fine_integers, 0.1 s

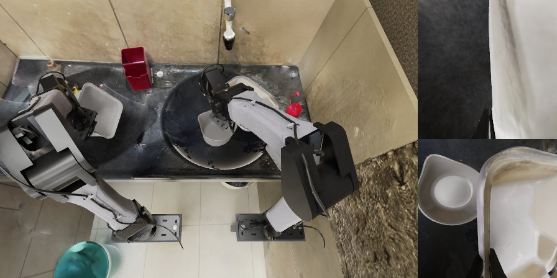R 358 -74 85, 43 -23 -87, 56 -69 46, 6. L 316 421 30, 12 19 -97, 97 -24 7, 2. Camera -5 14 701, 40 -2 -92, -1 -100 2
35752,-7436,8485,25460,9640,4716,632,31594,42147,3003,-23940,-18852,-3317,222

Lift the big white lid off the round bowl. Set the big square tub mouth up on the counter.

34651,-12072,13946,24651,12175,5023,0,30199,38736,9226,-23860,-22206,-1768,0
